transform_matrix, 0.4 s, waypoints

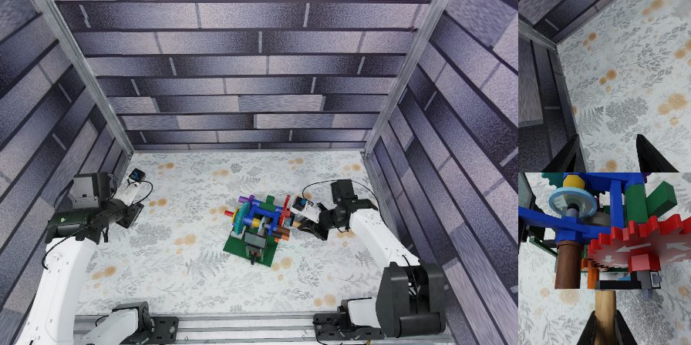R 271 -187 145, 21 62 -75, 94 -35 -3, 17. L 285 335 272, 67 7 -74, -35 -85 -39, 56. Camera -115 -36 903, 63 -1 -78, -2 -100 0
right matrix: 0.277 0.938 0.210 0.271 0.700 -0.347 0.624 -0.187 0.658 -0.026 -0.753 0.145; gripper: 0.017
left matrix: 0.658 -0.349 0.667 0.285 -0.522 -0.850 0.071 0.335 0.542 -0.395 -0.742 0.272; gripper: 0.056

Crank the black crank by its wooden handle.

right matrix: 0.255 0.944 0.208 0.276 0.739 -0.329 0.588 -0.189 0.624 0.004 -0.782 0.115; gripper: 0.000
left matrix: 0.660 -0.350 0.665 0.285 -0.521 -0.850 0.070 0.335 0.542 -0.393 -0.743 0.272; gripper: 0.055
